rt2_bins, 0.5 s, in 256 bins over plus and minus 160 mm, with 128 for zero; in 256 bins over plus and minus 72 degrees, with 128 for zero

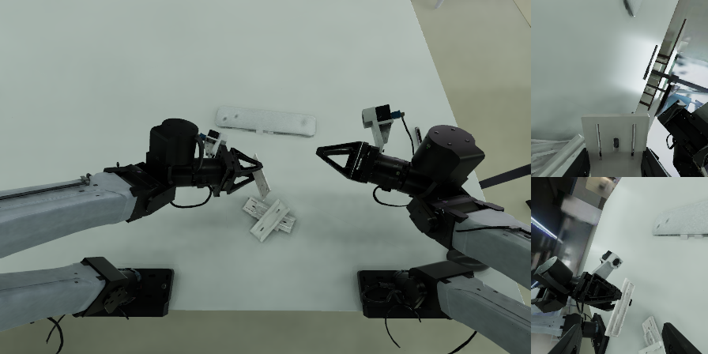R 257 -120 169, 41 89 -20, 31 -35 -88, 66. L 246 28 105, 22 -85 -48, 30 -41 86, 40. Camera 53 -2 564, 36 1 -93, 1 -100 0

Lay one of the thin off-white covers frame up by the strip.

0 123 170 105 139 141 158 76 148 127 148 103 86 107 179
